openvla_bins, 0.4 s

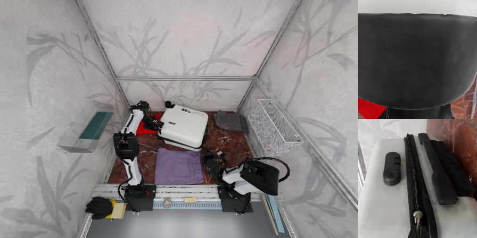R 195 216 834, -7 -65 75, 3 75 66, 3. L -191 66 898, 30 51 80, -34 85 -41, 44. Camera 892, -1 -64 -77

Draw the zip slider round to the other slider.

135 105 147 124 127 119 0 128 128 128 128 128 128 0
